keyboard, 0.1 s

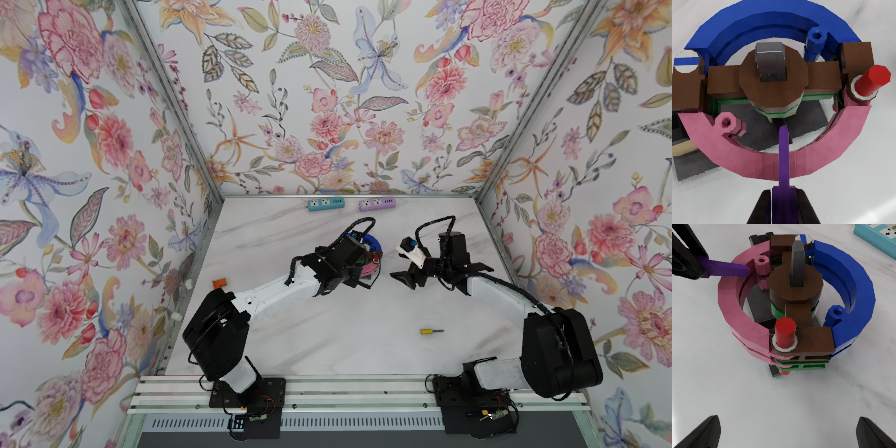R 198 758 453, -73 56 40, 46 -3 89, 77. L 44 751 440, 28 78 56, 90 0 -44, 12. Camera 892, 0 77 63, 100 0 0

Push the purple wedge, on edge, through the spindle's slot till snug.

L> x12
